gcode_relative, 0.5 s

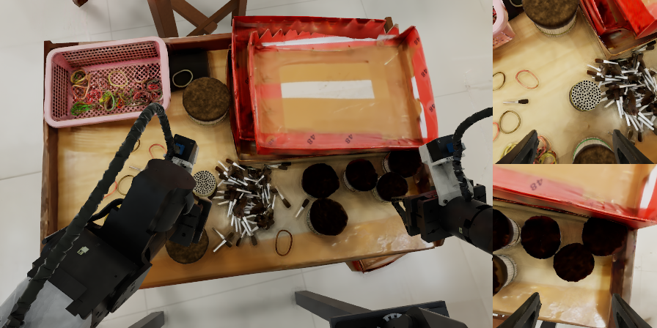R 220 -326 98, 46 6 -88, 14 -99 1, 71. L 270 63 96, 47 -25 -84, -46 -89 1, 74. Camera 151 4 655, 27 -9 -96, -13 -99 6

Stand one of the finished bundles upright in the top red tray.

T1 G91 G1 X-3.3 Y-0.2 Z-11.0 A0.0 B0.2 C0.3 S70.5
T2 G91 G1 X0.1 Y-10.9 Z-8.9 A-0.3 B-0.5 C-1.4 S73.9
